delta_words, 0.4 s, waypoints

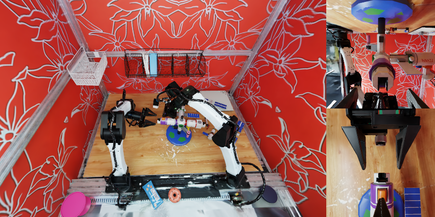R 11 649 484, -51 86 4, 9 1 100, 0. L -53 701 491, 96 26 -8, 8 1 100, 69. Camera 863, 0 77 64, 100 -1 0

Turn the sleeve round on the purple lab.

R down 4 away 1 tipaway 0 L right 48 down 11 near 3 tipaway 1 cw 1 open 1
